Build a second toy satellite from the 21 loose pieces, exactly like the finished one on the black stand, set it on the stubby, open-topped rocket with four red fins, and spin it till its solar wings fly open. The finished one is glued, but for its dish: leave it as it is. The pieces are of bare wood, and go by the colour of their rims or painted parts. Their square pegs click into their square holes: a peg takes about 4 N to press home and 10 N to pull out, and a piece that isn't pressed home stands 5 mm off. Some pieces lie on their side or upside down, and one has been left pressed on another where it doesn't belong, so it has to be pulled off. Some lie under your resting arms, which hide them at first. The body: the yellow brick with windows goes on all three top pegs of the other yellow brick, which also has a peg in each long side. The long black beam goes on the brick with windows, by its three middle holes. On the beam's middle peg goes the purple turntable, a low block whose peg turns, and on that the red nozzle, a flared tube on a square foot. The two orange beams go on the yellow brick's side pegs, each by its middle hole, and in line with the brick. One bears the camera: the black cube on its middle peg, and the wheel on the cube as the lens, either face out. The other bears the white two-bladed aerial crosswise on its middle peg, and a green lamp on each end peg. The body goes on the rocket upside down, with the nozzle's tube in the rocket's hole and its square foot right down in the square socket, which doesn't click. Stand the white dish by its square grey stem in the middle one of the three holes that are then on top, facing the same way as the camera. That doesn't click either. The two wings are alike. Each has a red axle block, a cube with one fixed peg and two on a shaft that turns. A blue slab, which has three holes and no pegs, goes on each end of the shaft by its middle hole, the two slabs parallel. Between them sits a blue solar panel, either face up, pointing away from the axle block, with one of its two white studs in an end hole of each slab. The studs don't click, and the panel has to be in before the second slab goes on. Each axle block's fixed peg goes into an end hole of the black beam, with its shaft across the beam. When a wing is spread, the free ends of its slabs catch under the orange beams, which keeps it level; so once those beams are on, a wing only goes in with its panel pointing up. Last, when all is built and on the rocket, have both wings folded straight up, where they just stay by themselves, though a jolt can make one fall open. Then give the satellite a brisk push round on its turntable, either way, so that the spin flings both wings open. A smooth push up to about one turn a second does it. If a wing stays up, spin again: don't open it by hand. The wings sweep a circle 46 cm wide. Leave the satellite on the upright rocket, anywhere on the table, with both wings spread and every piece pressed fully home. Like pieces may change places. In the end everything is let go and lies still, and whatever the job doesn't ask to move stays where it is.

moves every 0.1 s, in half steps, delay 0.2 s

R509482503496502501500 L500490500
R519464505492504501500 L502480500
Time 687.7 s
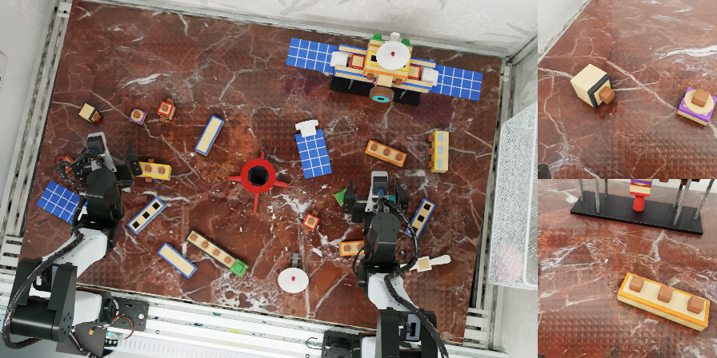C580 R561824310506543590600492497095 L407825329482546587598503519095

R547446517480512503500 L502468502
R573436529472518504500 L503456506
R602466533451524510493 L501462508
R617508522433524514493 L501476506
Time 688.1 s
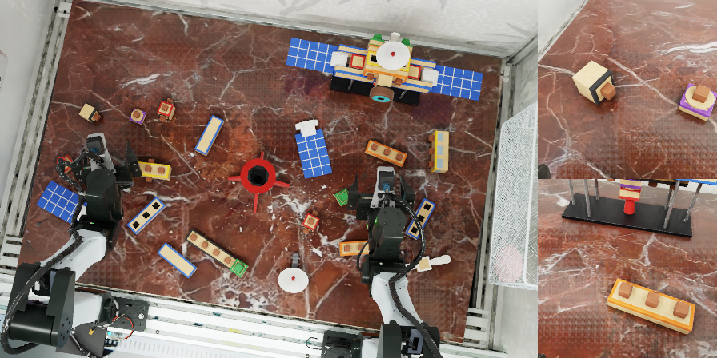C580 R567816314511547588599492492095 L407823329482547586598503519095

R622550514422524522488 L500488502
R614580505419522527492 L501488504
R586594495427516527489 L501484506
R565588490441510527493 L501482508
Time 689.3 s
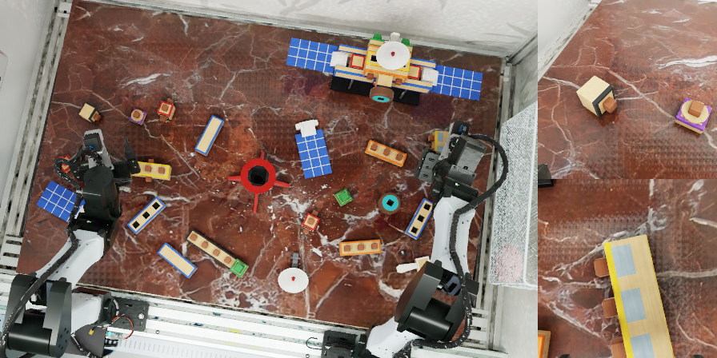C580 R600828322515587548596499472067 L407820329482546587598503519095

R503500506
R503500506
R503502504
hold
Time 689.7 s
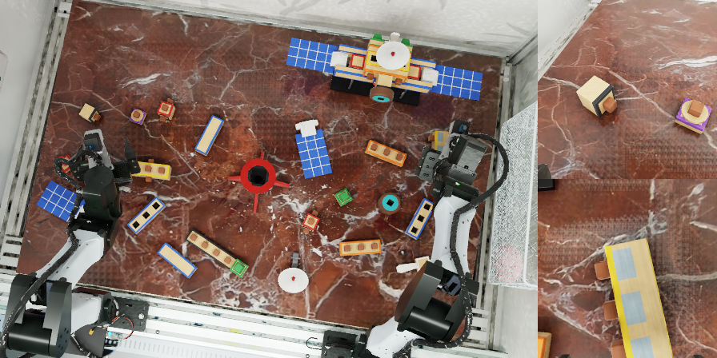C580 R600828323515586548596499473067 L407820329482546587598503519095

hold
hold
hold
hold
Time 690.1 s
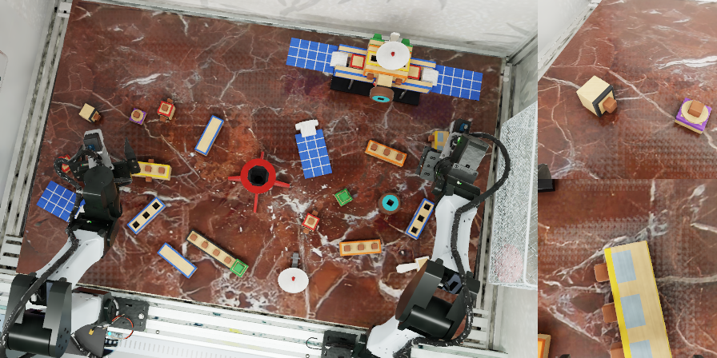C580 R600828323514587548596500473067 L407820329482546587598503519095

hold
R501512508
R502524516
R504540524
R505546532
R507538535506502499500
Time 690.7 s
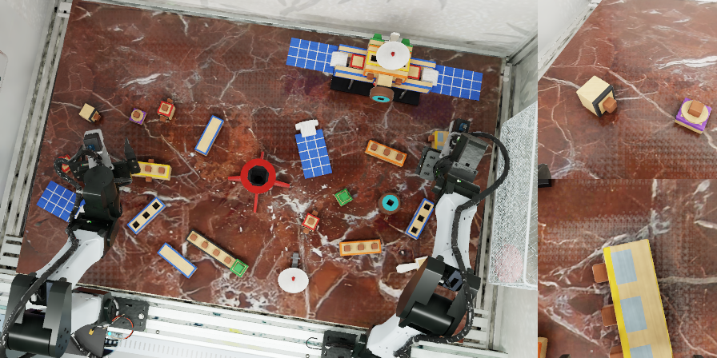C580 R601832323513588546596500473067 L407820329482546587598503519095

R510528537508502497500
R509514535510502496500
R507506531510502496500
R504498524508502497500
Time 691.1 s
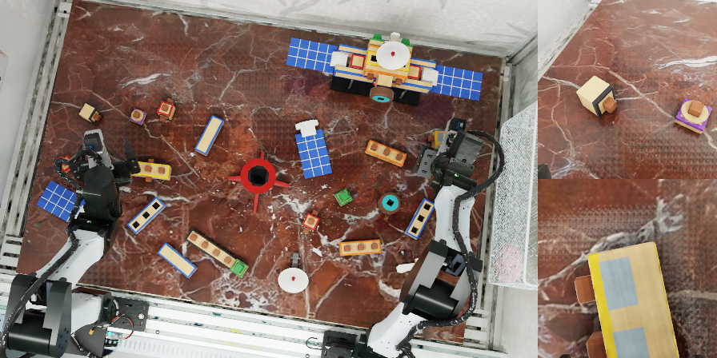C580 R602840326512589545596500473067 L407820330482546587598503519095

R501494518508502497500
R500494514506502497493
R500494512506502497493
R500494510506502497500
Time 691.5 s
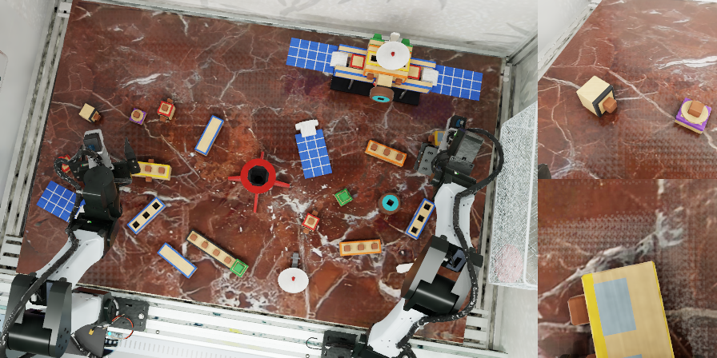C580 R602840328513588546596500473064 L407820329482546587598503519095

R500494510506502497500
R499496508
R497498505
R498500500500502500492
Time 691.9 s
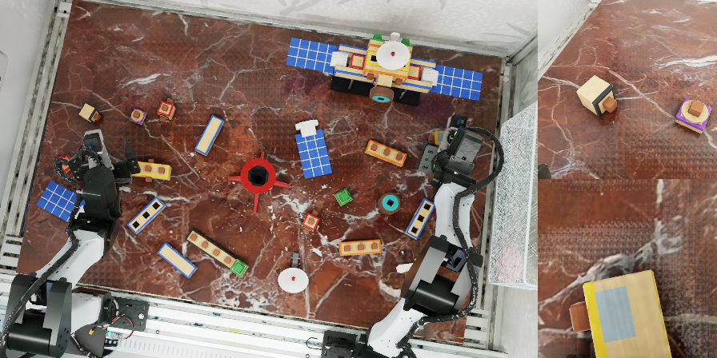C580 R602839329514587548596500473060 L407820329482546587598503519095

R500502498500502500492
R501502496
R499502496
R499504494
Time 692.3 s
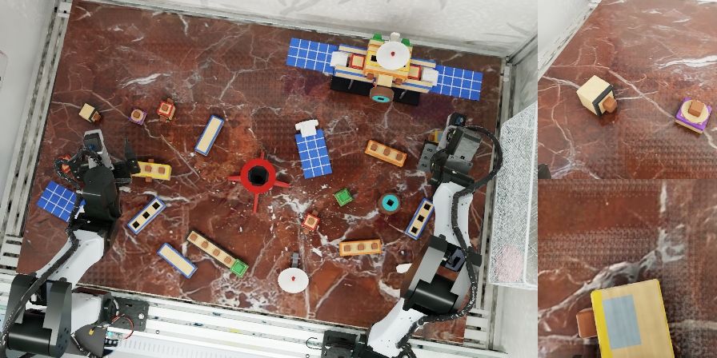C580 R602839330514586549596500472053 L407820329482546587598503519095

R499504494
R499504494498500500460
R500500498498500500460
R500500498498498500460
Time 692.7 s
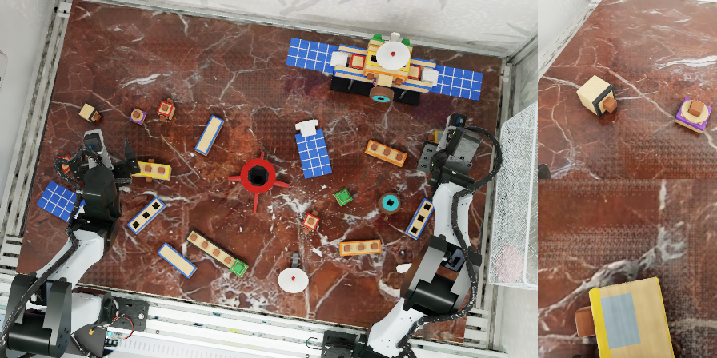C580 R602840329515586548596500472043 L407820329482546587598503519095

R500498498500498500460
R498500498500498502460
R500498498
hold
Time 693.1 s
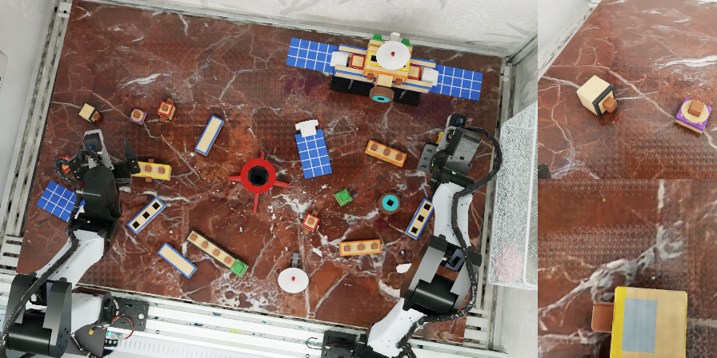C580 R602840329514586548596500472043 L407820329482546587598503519095

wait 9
R493468497 L531494505494510487500
R489436496503498504490 L560488511487520472500
R466416479501496508490 L606488518474530451492
R449400473505494509490 L635486522464536439492
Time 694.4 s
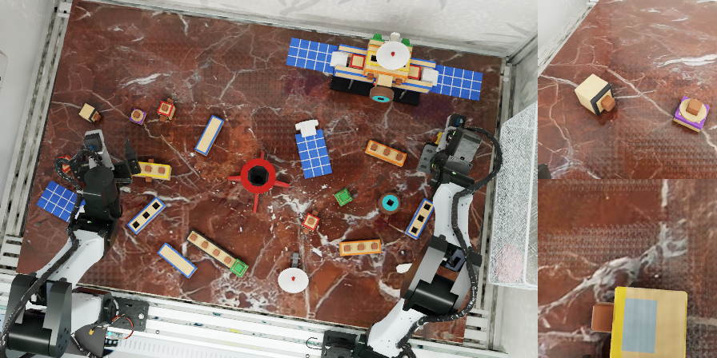C580 R601839328512588547596502473043 L410821329486549586599500516095

R413402463506488515490 L654490517450536429491
R379420450503480522490 L661504505438536425495
R352442444498476529490 L661514497426532425493
R344452445495474533490 L661512491418530426495
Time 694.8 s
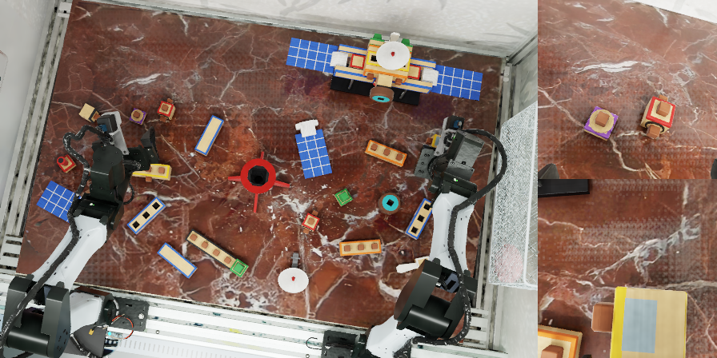C580 R590824323503587550598508480043 L431813337518558580595470501083

R341454464496470537490 L658506488412526429492
R339452480496468539490 L655500484410522431495
R333470495490466542490 L651494481405520436493
R329480508486466543490 L648488477404520440495
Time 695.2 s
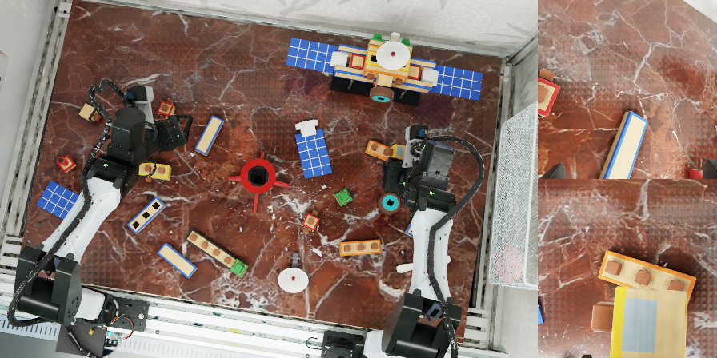C580 R565817316479586546597524498043 L455811342550568553579439504074

R333482530486466543490 L638484475405518446494
R336492542484466541490 L627482470407516452500
R341502555481468537490 L602490464421514464500
R342502565481470533490 L579496463435512474500
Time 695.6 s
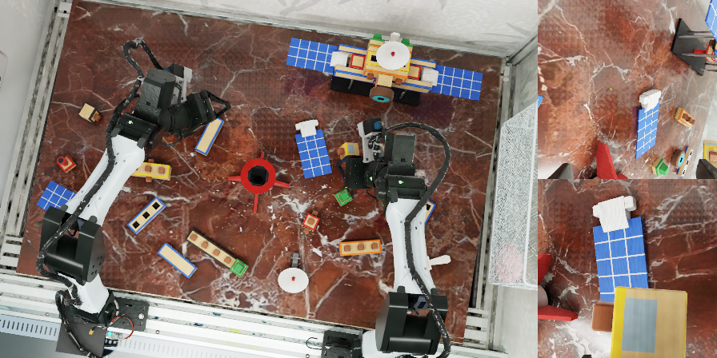C580 R537814318454582534589543515043 L478807345573565523561424523067

R349500568483474531490 L545506465455508485500
R358502561480476529490 L524510474469504493500
R384502538480482525490 L511514482479500497500
R409500524481486521490 L509516491486500500500
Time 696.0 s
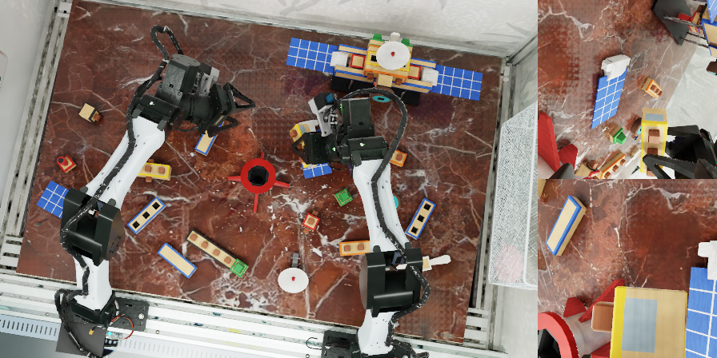C580 R513815330437576519577558527043 L488806342580560507554424537067

R448502504484492513490 L507516493488500500500
R474502500487498508490 L505516495490502500500
R491504497490500504490 L504516497490502500500
R494506503494502503490 L502516498490502500500
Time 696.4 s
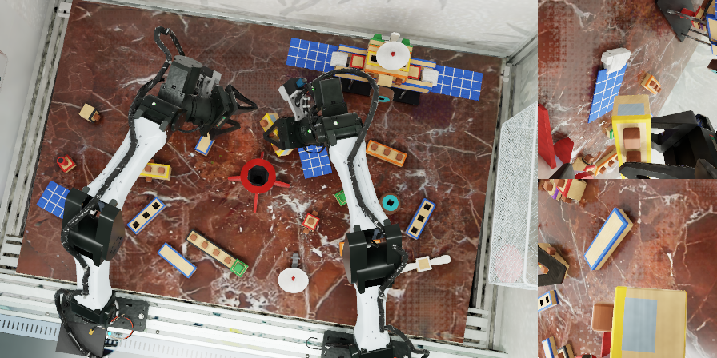C580 R502814333431571510571565528043 L489806341580560506554425539067

R495506507 L502514498492502499500
R495508509 L502510498492502499500
R497508509 L501506496492502499500
R497506507 L501502496494502499500
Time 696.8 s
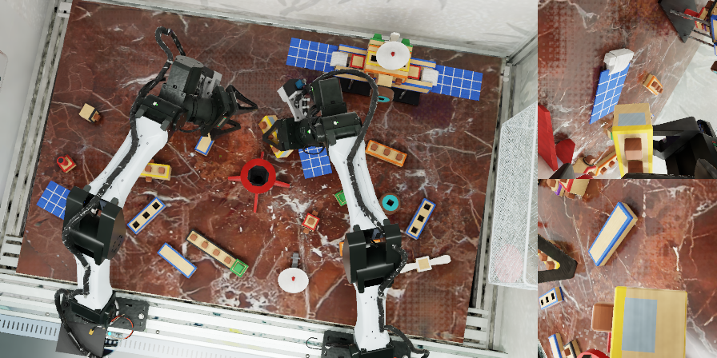C580 R502814332430571509570566526043 L489808341579561505554426540067

R499502504 L499500494
R499498504
R499496504
R499496504
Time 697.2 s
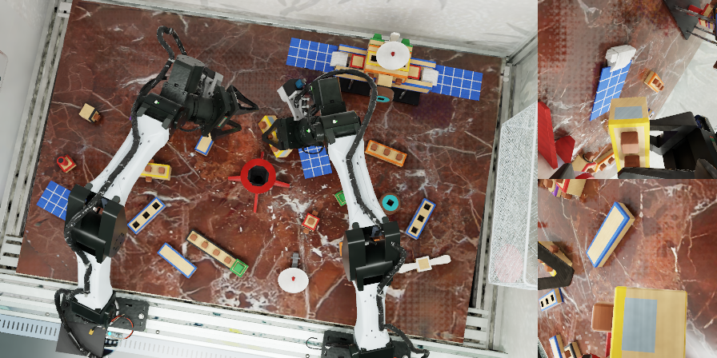C580 R502815332430571508570567525043 L490808341580560503554427542067

R499496504
hold
hold
hold
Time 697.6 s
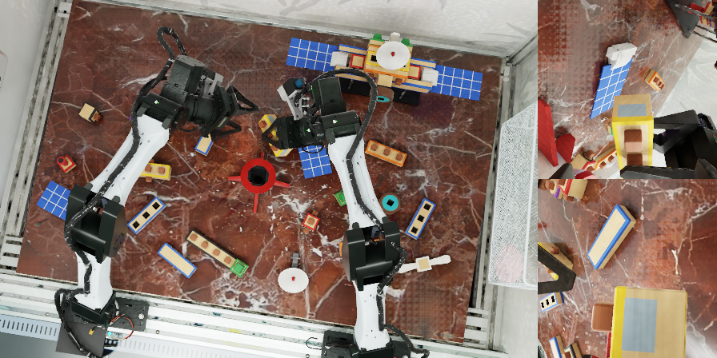C580 R501815333430571509570566526043 L490808340580560502554427542067

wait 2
L510506500498500498500
L520512501495502497500
L533520501493502495500
L544524499493504493500
L548522497495504493500
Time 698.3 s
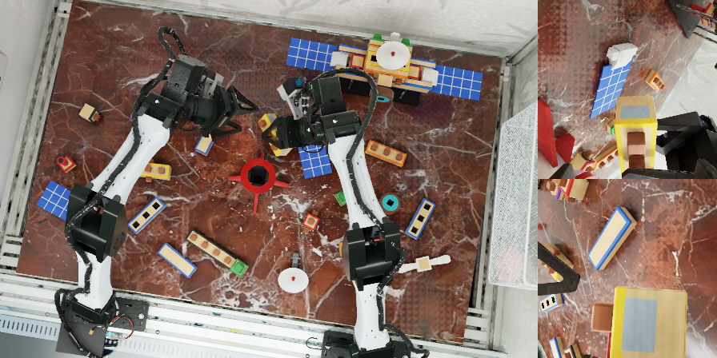C580 R501815333430571509570566526043 L491809341580560501554428544067

L548518499499504494500
L543512501
L539510506
L533510505
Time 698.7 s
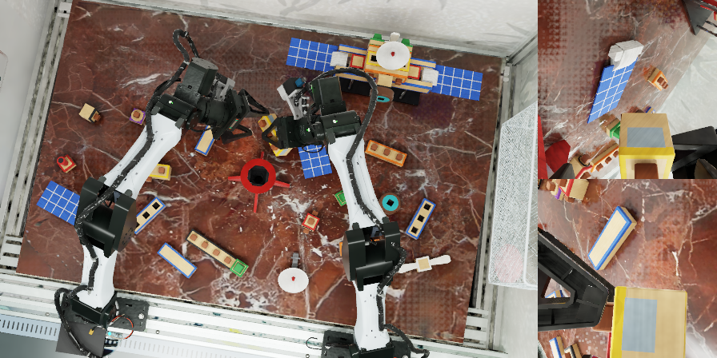C580 R501815333430571509570566526043 L497814340581559497553429545067

L529510506
L521506507
L513502506
L509500507504498499486
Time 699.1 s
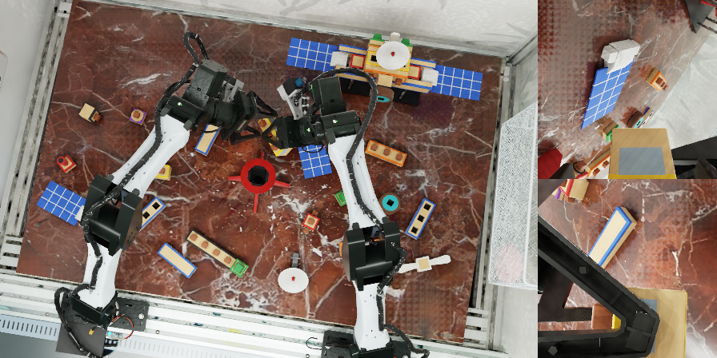C580 R501815333430571509570566526043 L501816339582558497553428545067

L507500507504498499486
L507500505504498499492
L507502505
L505502503
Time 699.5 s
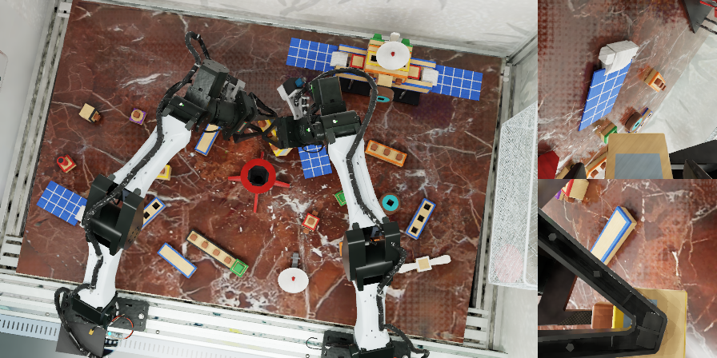C580 R501815333430571509570566526043 L501816340582557497552427545054

L502504502
L500504502500500502487
L498504500500500502487
L498504500500500500493
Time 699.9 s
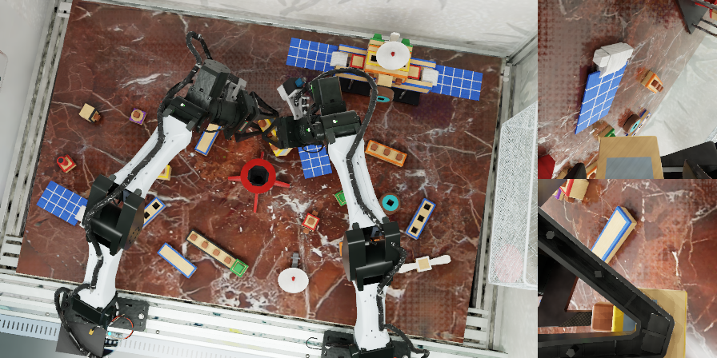C580 R501815333430571509570566526043 L502815340582557499552427544047

hold
hold
hold
L500502498498500500460
L500502498498500500460
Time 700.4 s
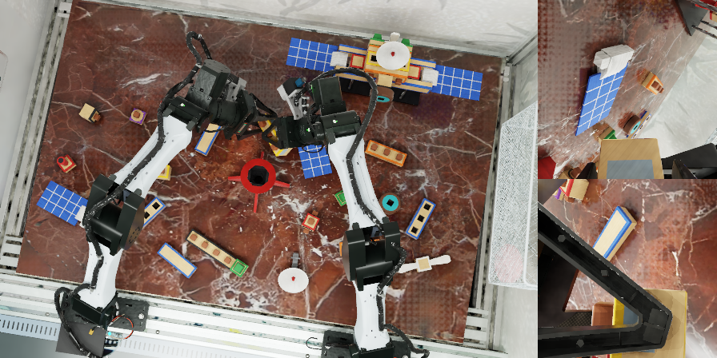C580 R501815333430571509570566526043 L502816340582557499552427544041

L502500498500500498470
L500500498500500500470
L502500498500500500470
hold
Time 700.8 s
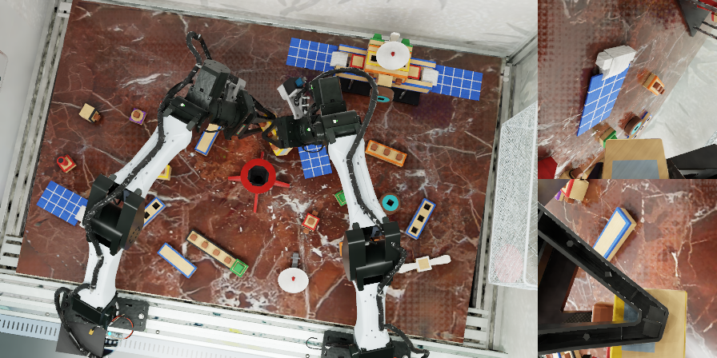C580 R501815333430571509570566526043 L502816340582558499552427544031

hold
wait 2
R500500498498500500516
R500502498498500500516
R500500498498500500515
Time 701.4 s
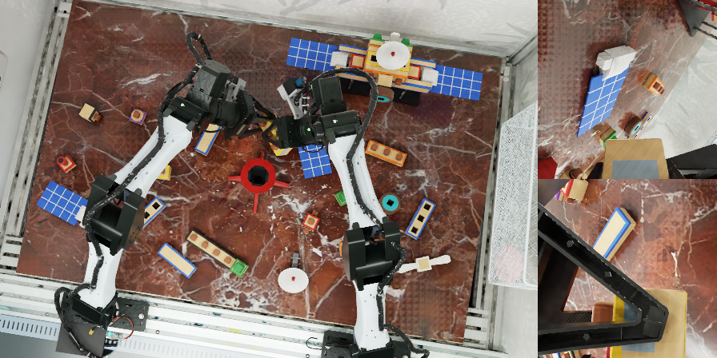C580 R501815333430571509570566526043 L502816340582558499552427544031

hold
L498496502
L496496503
R516490500 L496496503
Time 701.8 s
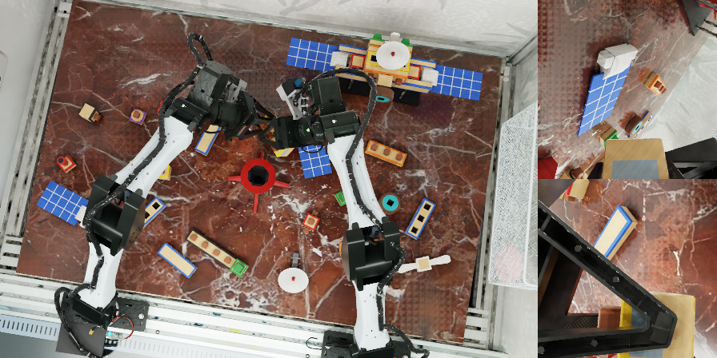C580 R501815333430571508570567526058 L502817340582558498552427544031

R528478498 L498496502
R542464496 L498496502
R554454498 L498496502
R556452495 L458484492491488507490
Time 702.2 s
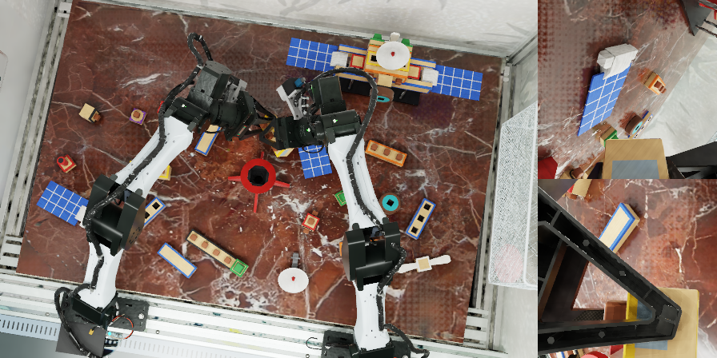C580 R502813332430571508570567526058 L502817340582558498552427544031

R553454492 L420472482484478517490
R532470487 L379460464472464529490
R518484487 L350440462469452537490
R508494489 L337442456466444542490
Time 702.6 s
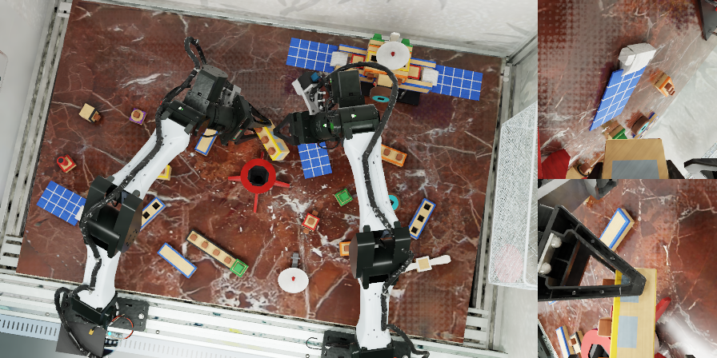C580 R510806333430570509570567526058 L494818336577564499554435554031

R505496491 L331464443459442547490
R505494495 L327494432451440552490
R506494497 L325514426447438553490
R504494497 L324528422446436555490
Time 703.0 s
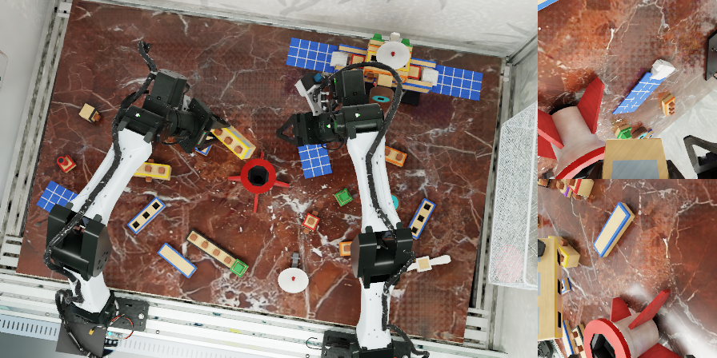C580 R511806332430571508570567526058 L470808332563578509546454576031

R504494499 L324530420448436555490
R504494499 L341526429455442547490
R504494499 L356524435462450542490
R502494500 L393520448473464533490
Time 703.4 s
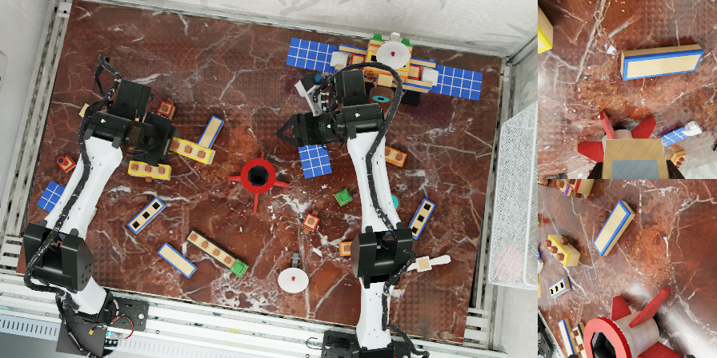C580 R511806332430571507570567525058 L445812324540592506526482595031

R500494498 L423516459481474523490
R500494498 L455514469486486516490
R500494498 L472514476489492510490
R500496498 L479518479489496508490
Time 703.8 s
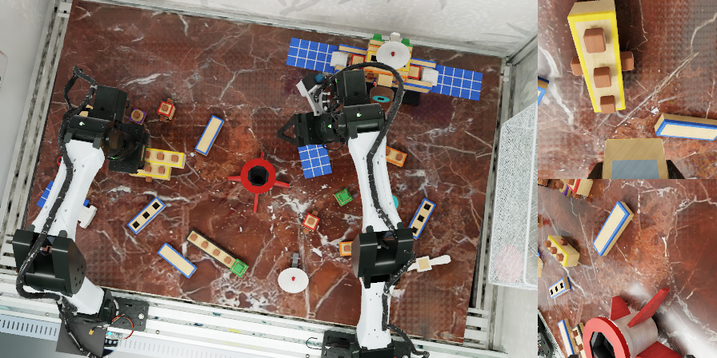C580 R511806332430571508570567525058 L432816320528596502513494599031

R500496498 L481524481489496506490
R500496498 L483520484489498506490
R500494500 L486514486491498505490
R500496500 L488512486490498504490
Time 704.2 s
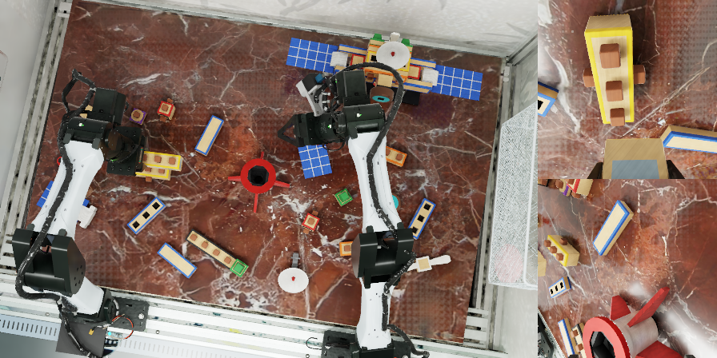C580 R511806332430571508570567525058 L431818319526596501512496599031

L490512485490498504490
L490512485490498504490
L490512485490498504490
L490510485490498504490
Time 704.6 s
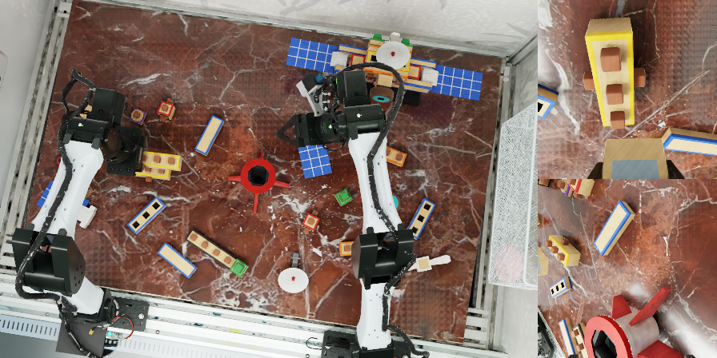C580 R511805332430571508570567525058 L431818319526596501511496599031

L492508485492500503490
L496504486494500503490
L499502492
hold
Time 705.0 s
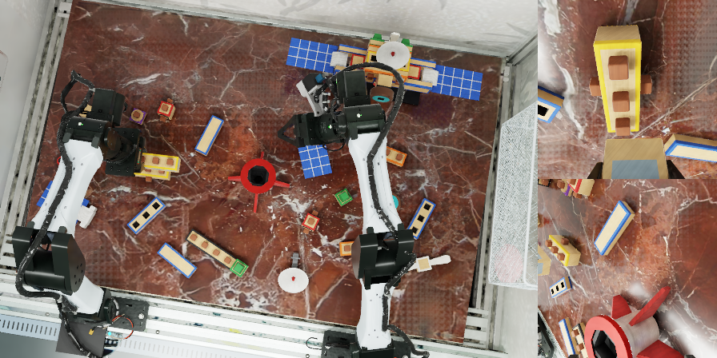C580 R511805332430571508570567525058 L430819318525597498511499599031

hold
hold
hold
hold
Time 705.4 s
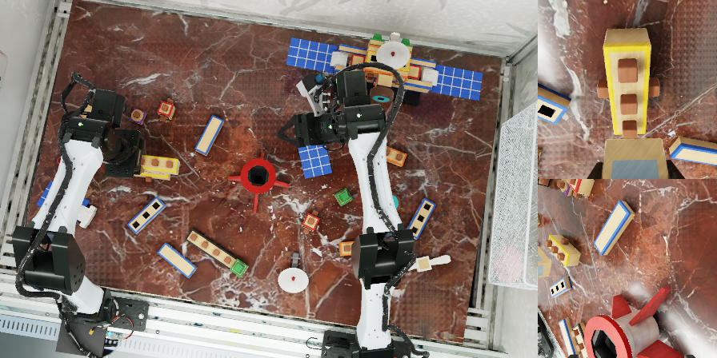C580 R511805332430571508570567525058 L429819317524597497511500599031

L490506502
L478512503
L468520503
L460526506
L467528509
L475528510504506499490
L485526510504506499490
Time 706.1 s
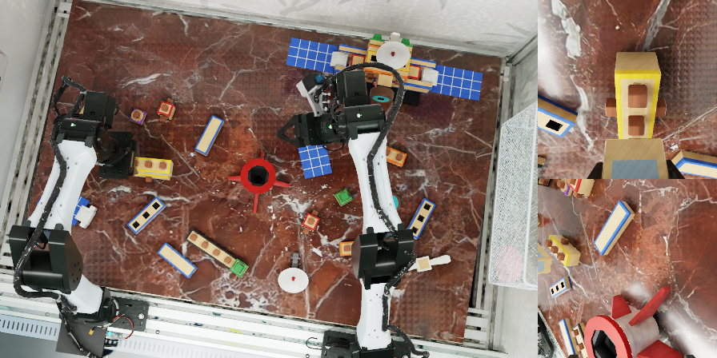C580 R511805332430571508570567525058 L424822316524597496508502600031

L490524512504506499490
L493520509506506499490
L495518509506504499490
L497512509506504499490
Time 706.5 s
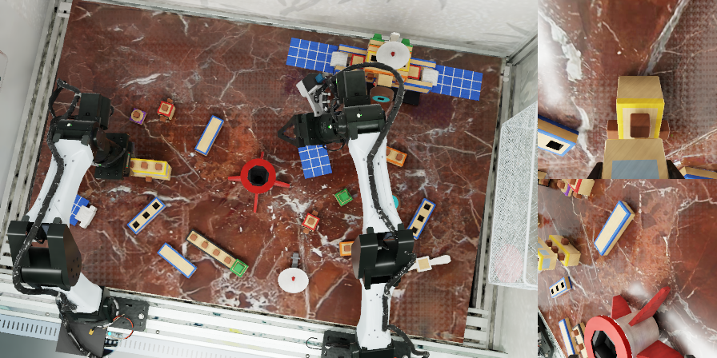C580 R511805332430571508570567526058 L422826317524597495509503600031

L498506510506504499490
L498502510506504499490
L499502508
L499502508
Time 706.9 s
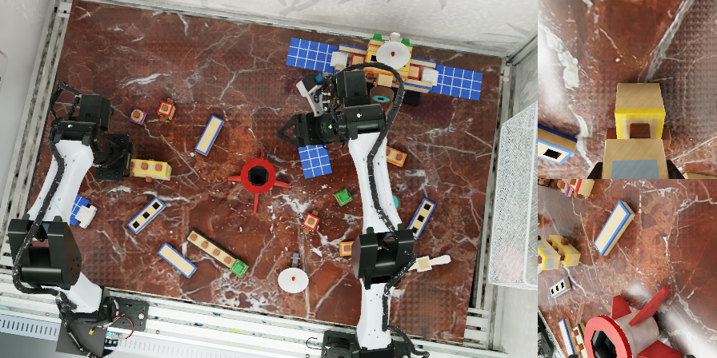C580 R511805332430571508570567526058 L422827317524597496510502599031

L499502508
L499502506
L499502504
hold
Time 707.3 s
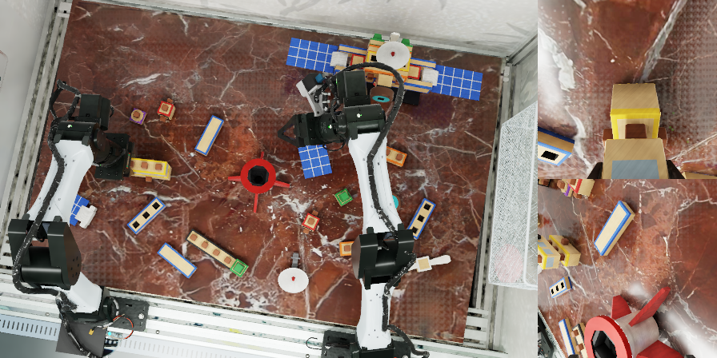C580 R511805332430571508570567526058 L422827317524597497511500599031

hold
hold
hold
L500504498498500500490
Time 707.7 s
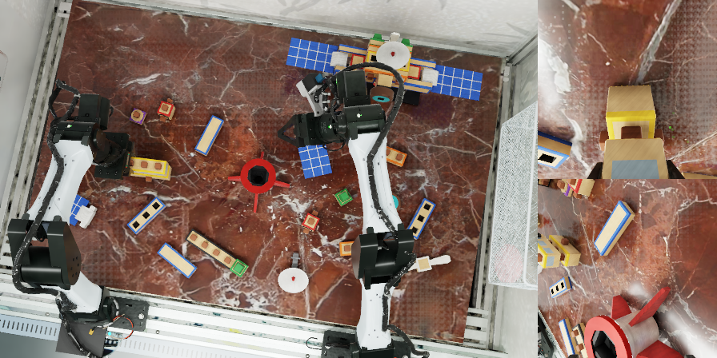C580 R511805332430571508570567526058 L421828318524597497511500599031

L500508498496500499490
L500510498
L500510498496500501490
hold
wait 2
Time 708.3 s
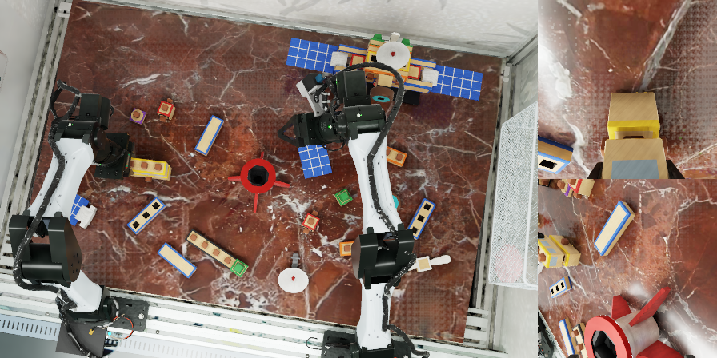C580 R511805332430571508570567526058 L421829318524597495511502599031

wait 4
L502502500
L500506502504498499490
L493520495499498504490
L484532488496498511490
L475544480490500516490
L465556473487500522490
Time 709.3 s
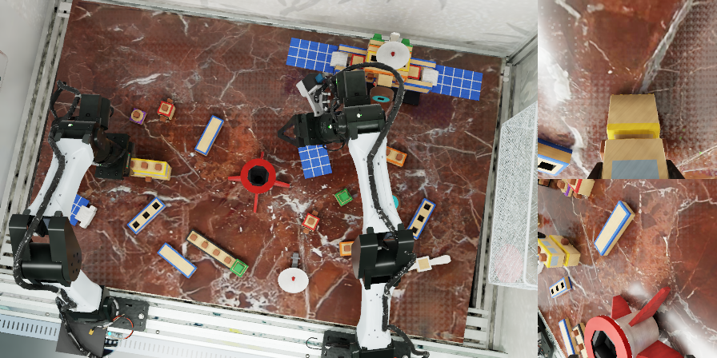C580 R511805332430571508570567526058 L421830318525597496511502599031

L458566466482502527490
L451576457477502532490
L442582450473502537490
L435592443470502543490
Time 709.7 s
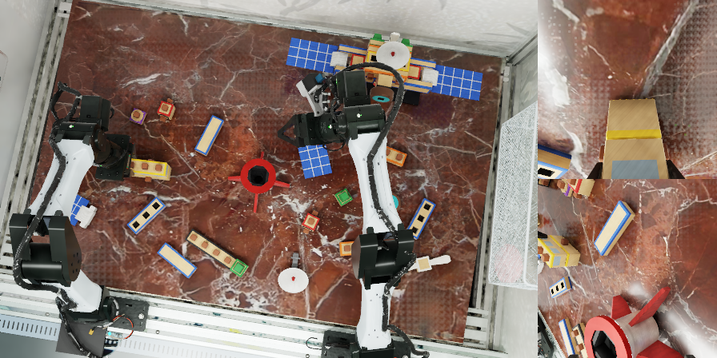C580 R511805332430571508570567526058 L421831317525597496511501599031

L427602436467504548490
L418610430464506552490
L419604432466506552490
L419604432466506552490
L435586447472504543490
L449568461479502534490
L461550474486500524490
L476532486492500515490
L489516496497498507490
L503498504502498498490
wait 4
L502500502502500500517
L502500502502500500517
L500500502502500500516
hold
hold
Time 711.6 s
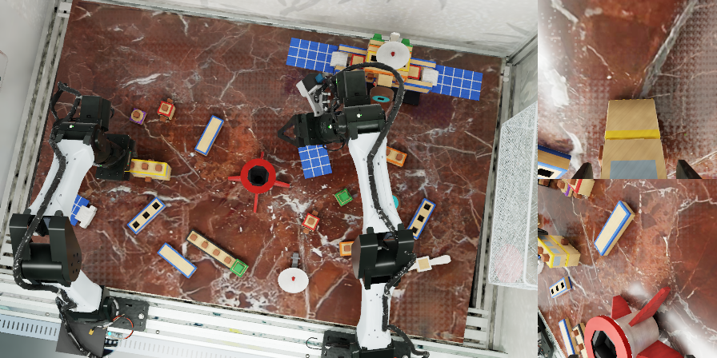C580 R511805332430571508570567526058 L421831318524597497511501599046

hold
hold
R520512483494514487500 L500492500
R541524463486526476500 L498486500
R571530438478544461500 L496474499
